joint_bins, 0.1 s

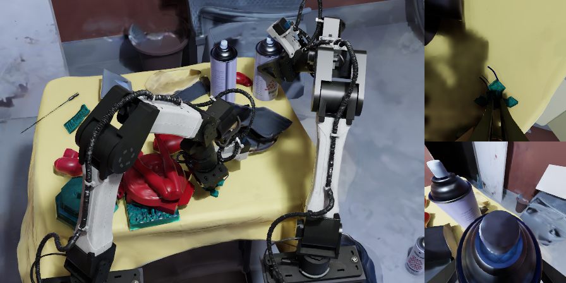R joints -14 128 91 -12 -55 -42, 545 -230 114, 57 69 -43, 77 -64 -2, 68. L joints -47 110 66 -37 2 19, 247 -43 15, 8 -14 -99, -91 -41 -1, 11. Camera -576 51 1125, 65 -8 -76, -12 -99 0

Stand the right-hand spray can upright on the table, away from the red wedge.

128 128 128 128 128 128 169 128 128 128 128 128 128 14
